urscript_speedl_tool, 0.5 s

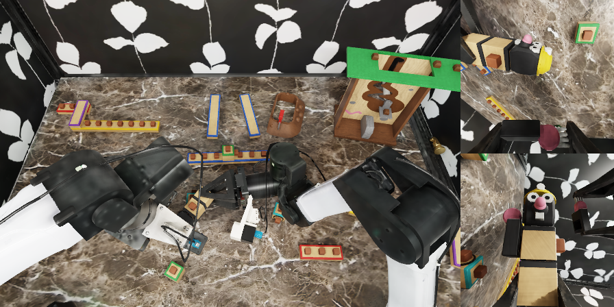R -56 596 266, -99 6 -15, -5 -100 -7, 31. L -151 525 198, -6 95 31, -48 24 -84, 64. Camera 712, -1 85 53, 100 1 0

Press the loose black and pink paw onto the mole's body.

speedl(in_tool([0.001, -0.001, 0.000, 0.00, -0.01, 0.01]), a=5) # right
rq_move(255) # right
speedl(in_tool([0.046, -0.017, 0.023, 0.07, 0.05, 0.15]), a=5) # left
rq_move(191) # left
